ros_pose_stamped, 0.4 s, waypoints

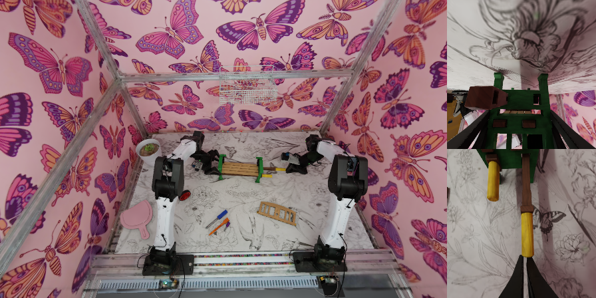R 412 -267 46, 4 53 -85, 99 -11 -3, 7. L 431 94 67, -7 -71 -70, 99 -11 0, 80. Camera -125 71 887, 64 0 -77, -2 -100 -2
right_pose: {position: {x: 0.4117, y: -0.2674, z: 0.0464}, orientation: {x: -0.720, y: -0.637, z: -0.196, w: 0.193}}
right_gripper: {position: 0.0072}
left_pose: {position: {x: 0.4312, y: 0.0942, z: 0.0675}, orientation: {x: 0.686, y: 0.615, z: -0.289, w: 0.261}}
left_gripper: {position: 0.0798}

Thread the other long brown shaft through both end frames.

right_pose: {position: {x: 0.4189, y: -0.2274, z: 0.0466}, orientation: {x: -0.721, y: -0.636, z: -0.199, w: 0.189}}
right_gripper: {position: 0.0065}
left_gripper: {position: 0.0392}
